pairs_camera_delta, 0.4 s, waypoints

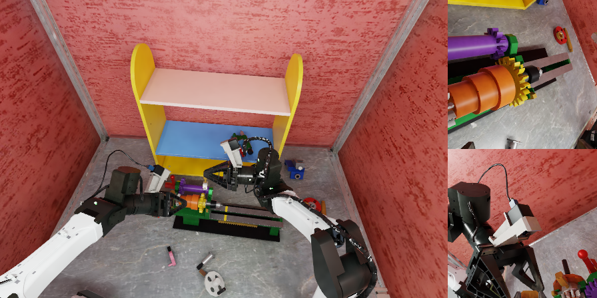R -49 74 710, -100 -5 2, 3 -27 96, 13. L -146 170 735, 75 13 65, 67 -13 -73, 71. Camera 882, 3 -66 -75

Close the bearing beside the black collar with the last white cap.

R: position x=+6 y=+41 z=+53 rotation rx=-4.0 ry=+0.5 rz=+4.4 grip=-13 | L: grip=-1
